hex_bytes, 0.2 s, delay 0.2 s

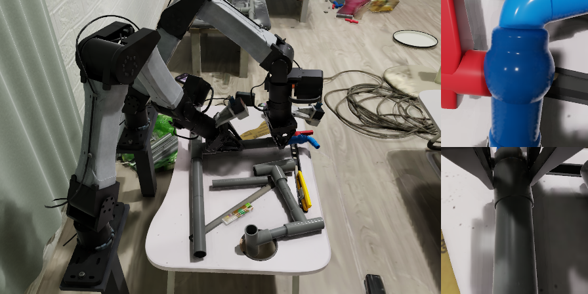R 51 626 771, 82 57 4, 5 0 -100, 27. L 162 622 780, 9 100 2, 14 1 -99, 33. Camera 653, 0 64 77, 100 0 0

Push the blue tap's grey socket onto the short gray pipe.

800800800800800800FFF81E805806812829886FF4
